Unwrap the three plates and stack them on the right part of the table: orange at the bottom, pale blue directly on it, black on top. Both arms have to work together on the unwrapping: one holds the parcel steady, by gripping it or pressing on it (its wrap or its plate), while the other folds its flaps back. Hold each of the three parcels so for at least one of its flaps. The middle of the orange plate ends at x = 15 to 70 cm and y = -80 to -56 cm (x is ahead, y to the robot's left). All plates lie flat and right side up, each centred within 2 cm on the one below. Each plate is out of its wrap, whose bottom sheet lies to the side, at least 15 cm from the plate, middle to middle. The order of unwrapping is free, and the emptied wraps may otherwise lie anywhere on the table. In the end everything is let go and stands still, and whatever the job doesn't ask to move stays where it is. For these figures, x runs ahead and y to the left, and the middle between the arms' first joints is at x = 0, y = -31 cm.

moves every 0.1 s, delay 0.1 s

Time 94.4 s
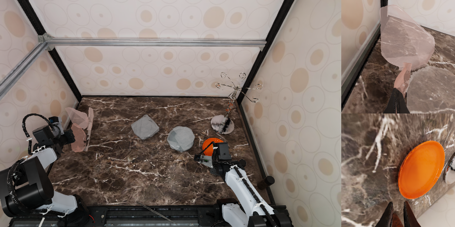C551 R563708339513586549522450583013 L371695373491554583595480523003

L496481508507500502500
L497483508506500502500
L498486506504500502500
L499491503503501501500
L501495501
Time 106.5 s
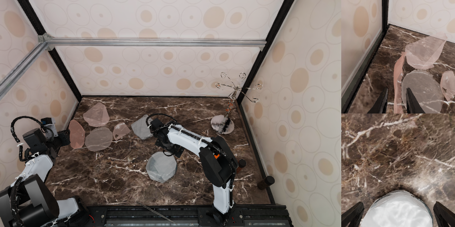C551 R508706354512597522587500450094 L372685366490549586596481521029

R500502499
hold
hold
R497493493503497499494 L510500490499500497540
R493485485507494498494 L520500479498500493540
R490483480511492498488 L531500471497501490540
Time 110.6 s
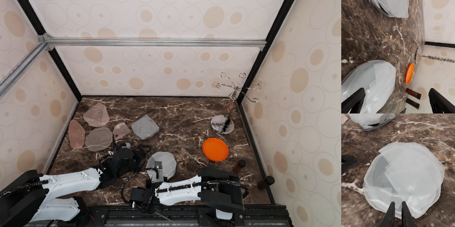C551 R493708321500565576600500500008 L479697342555552565536415538093

L515490507502500494500
L515491507502500494500
L514491507502500494500
L512489506502500495500
L510487505502501496500
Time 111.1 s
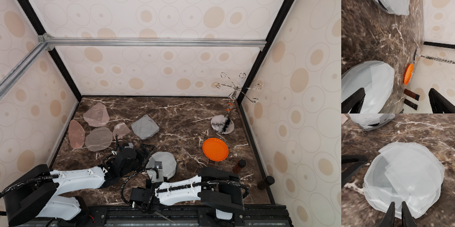C551 R493708321500565576600500500008 L482699344557551565533414538093

L509486504502501496500
L508487503502501496500
L507489503502501497500
L507490503502501497500
L506491502
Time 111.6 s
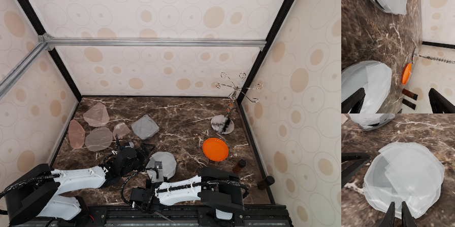C551 R493708321500565576600500500008 L483697345558549565532413537093

L504495501
L502498500
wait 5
R500506499
R500511499
R500513499
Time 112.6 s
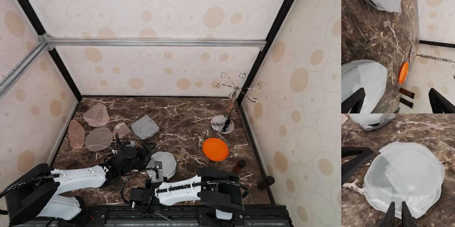C551 R492709321501565576600499500008 L484695345559547566530412536093

R501514499
R502513499
R504512499
R505511498
R505512497
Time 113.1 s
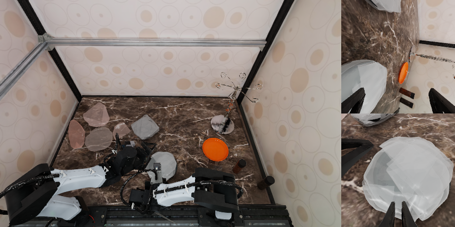C551 R491712321500565576600500500008 L484695345559547566530412536093

R505510497
R506510497
R506509497
R507509497
R507509497
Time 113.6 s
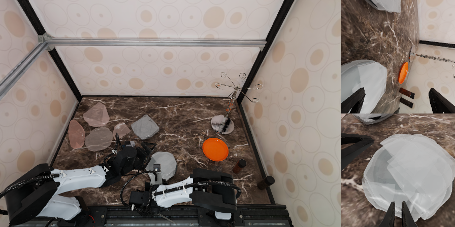C551 R491713320499564577600500500008 L484695345559547566530412536093

R507509498
R507509498
R507509498
R507509498
R507509497498500498500
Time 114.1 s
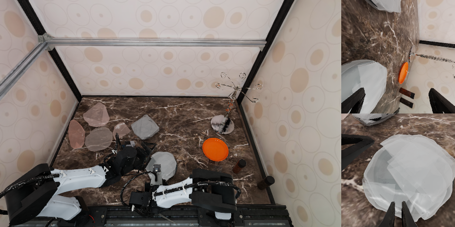C551 R491713320499563578600502500008 L484695345559547566530412536093

R507509498497500497500
R507509497496500497500
R506508497496500497500
R506508497496500497500
R506508497496500497500
R506507497496500496500
R505507496497499496500
R505507496497499496500
R505507496497499496500
R506507497497500496500
R506507497497500497500
R506507497497500496500
R505507497497499496500
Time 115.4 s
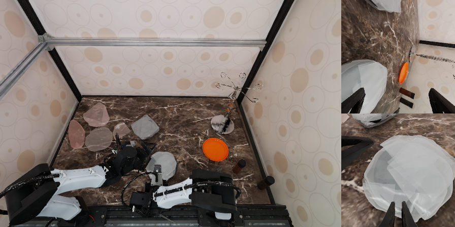C551 R491713320499562578600503500008 L484695345559547566530412536093

R505507497497499496500
R505507497497499496500 L502509501
R505507496497499496500 L504516502
R505507496497499496500 L505519503
R505507497497499496500 L504510502
R506507497497499496500 L502505501502500497500
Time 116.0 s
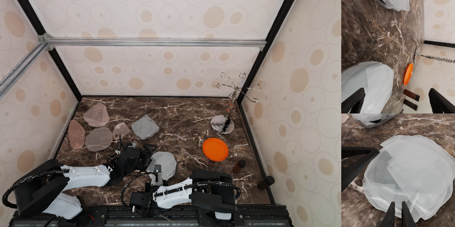C551 R491713320499562578600503500008 L485701346558550564533413538093

R505507497497499496500 L500505500502500497500
R505507497497499496500 L498509500
R505507497497499496500 L497512498
R505507497497499496500 L497509499
R505507496497499496500 L497509499
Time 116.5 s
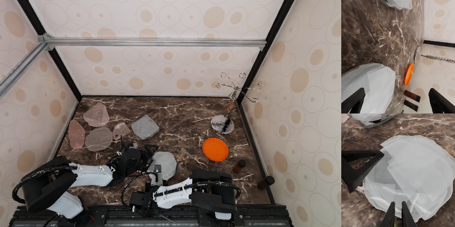C551 R491713320499562578600503500008 L486703346559549565532413537093

R505507496497499496500 L497510498
R505507496496499496500 L497508498
R505507497496499496500 L497504498
R505507497497499496500 L497501498
R505507496497499496500 L496502498
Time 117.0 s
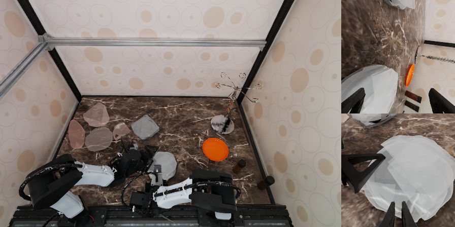C551 R491713320499562578600503500008 L486706346559548565531412537093

R505507496497499496500 L496503498
R505507496496499497500 L496503498
R505507497496499496500 L497503498
R505507497497499496500 L498501499
R504507496497499496500 L499502499
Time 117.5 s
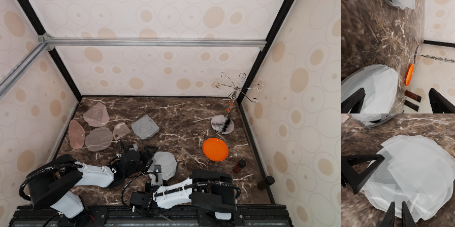C551 R491713320499562578600503500008 L486706346559547565531412536093

R504507496496499497500
R505507496496499496500
R505507496497499496500
R504507496497499496500
R505507497496499496500
R505507497496499497500
R505507496497499496500
R504507496497499497500
R505507496496499497500 L503501504
R505507497496499496500 L507501508
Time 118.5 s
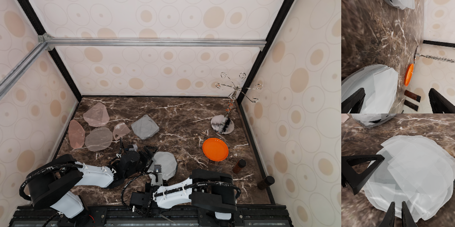C551 R491713320499562578600503500008 L486706346560547565530412536093

R505507496497499496500 L515501517
R504507496496499496500 L522501523
R504507496496499497500 L515495517
R505507497496499497500 L504489508
R504507496496499497500 L500480505
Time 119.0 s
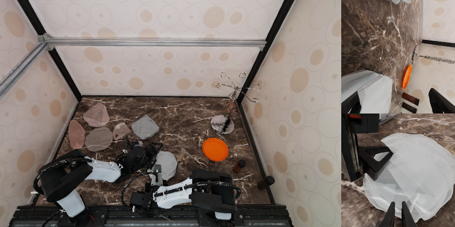C551 R491713320499562578600503500008 L492706351560546565530411536093

R504507496496499497500 L503471508
R504507496496499497500 L511460517
R504507496496499497500 L517454523
R504507496496499497500 L521458528
R504507496496499497500 L523465530
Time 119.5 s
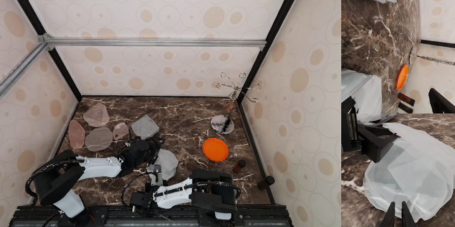C551 R491713320499562578600503500008 L496697355560548564530412537093

R504507496496499497500 L515479521
R504507496496499497500 L516493523500500503500
R504507496496499496500 L519499525499500504500
R504507496496499496500 L517497523
R504507496496499497500 L519497526
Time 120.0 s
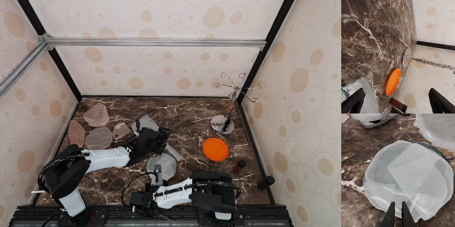C551 R491713320499562578600503500008 L504692364559548564530413538093

R504507496496499497500 L520501527
R504507496496499497500 L517501524
R504507496496499497500 L516508524
R504507496496499497500 L516511523503501500500
R504507496496499497500 L515505522504501499500
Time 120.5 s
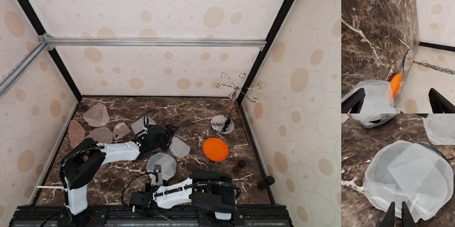C551 R491713320499562578600503500008 L512699372558551563532414540093

R504507496496499497500 L513507519505500499500
R504507496496499497500 L512505518506500498500
R504507496496499497500 L512505518506500497500
R504507496496499497500 L510507516506500497500
R504507496496499497500 L506490512506500497500
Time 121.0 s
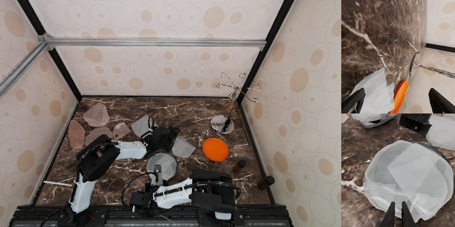C551 R491713320499562578600503500008 L515710375558553562534415541093

R504507496496499497500 L504473510506500497500
R504507496496499497500 L499461505505500498500
R504507496496499497500 L496449502505500498500
R504507496496499497500 L497450502506500498500
R504507496496499497500 L498457504506500497500
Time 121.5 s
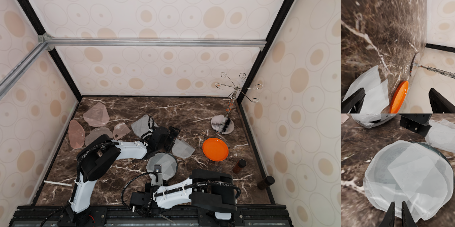C551 R491713320499562579600502500008 L515706375558552563533414540093

R504507496496499497500 L498474504504500499500
R504507496496499497500 L498485504
R504507496496499497500 L498485504503500500500
R504507496496499497500 L499483505504500500500
R504507496496499497500 L500482505504500499500
